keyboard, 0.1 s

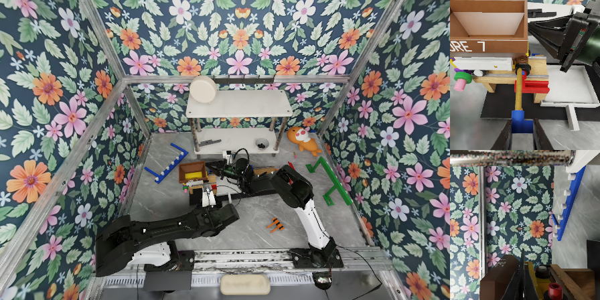R -81 764 521, -94 -1 34, 0 100 1, 5. L -71 763 346, -15 51 85, 98 1 17, 23. Camera 908, 0 78 63, 100 0 0

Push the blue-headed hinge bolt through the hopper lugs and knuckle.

R> x5 L> a1 w2 x15
